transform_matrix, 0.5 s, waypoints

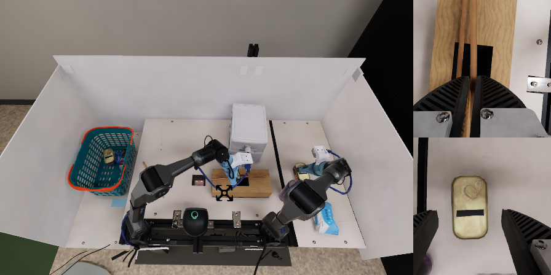R 263 -492 248, 41 1 -91, 4 -100 0, 71. L 212 -146 274, -3 -42 -91, -99 -9 7, 6. Camera -193 -8 1178, 56 1 -83, 1 -100 0
right matrix: 0.910 0.037 0.414 0.263 0.034 -0.999 0.014 -0.492 0.414 0.002 -0.910 0.248; gripper: 0.071
left matrix: 0.110 -0.993 -0.030 0.212 -0.902 -0.087 -0.423 -0.146 0.418 0.073 -0.906 0.274; gripper: 0.006

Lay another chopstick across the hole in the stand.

right matrix: 0.913 0.042 0.406 0.263 0.037 -0.999 0.018 -0.491 0.407 -0.002 -0.914 0.249; gripper: 0.072
left matrix: 0.049 -0.994 -0.093 0.201 -0.922 -0.009 -0.388 -0.171 0.385 0.105 -0.917 0.235; gripper: 0.000
